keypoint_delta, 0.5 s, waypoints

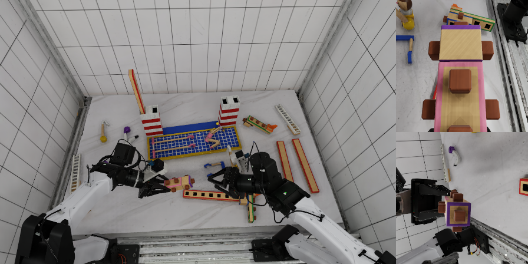R 57 736 287, -86 46 22, 45 89 -12, 54. L -109 789 295, 87 49 -4, 7 -20 -98, 31. Camera 933, 0 83 55, 100 0 0

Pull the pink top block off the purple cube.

R480507505497476494476474489 L502491500501500528506487468
